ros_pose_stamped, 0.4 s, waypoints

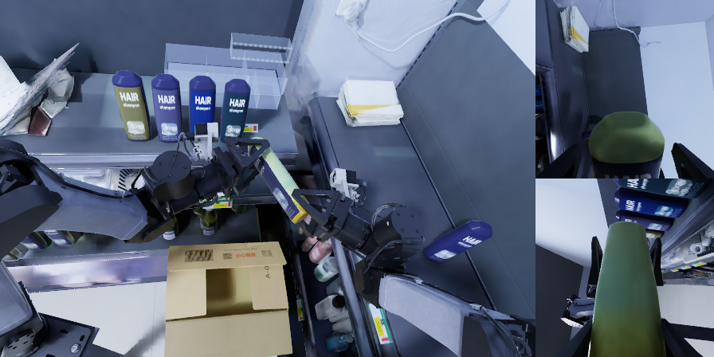R 310 -85 216, 24 97 3, 15 -1 -99, 56. L 378 5 225, 72 -69 9, -13 -1 99, 85. Camera -1 2 698, 58 -4 -82, 21 -96 20
right_pose: {position: {x: 0.3096, y: -0.0849, z: 0.2160}, orientation: {x: -0.696, y: 0.032, z: -0.139, w: 0.704}}
right_gripper: {position: 0.0562}
left_pose: {position: {x: 0.3781, y: 0.0050, z: 0.2251}, orientation: {x: 0.633, y: 0.235, z: 0.320, w: 0.665}}
left_gripper: {position: 0.0853}

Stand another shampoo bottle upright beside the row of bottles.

right_gripper: {position: 0.0151}
left_pose: {position: {x: 0.3782, y: 0.0049, z: 0.2262}, orientation: {x: 0.631, y: 0.232, z: 0.323, w: 0.666}}
left_gripper: {position: 0.0433}
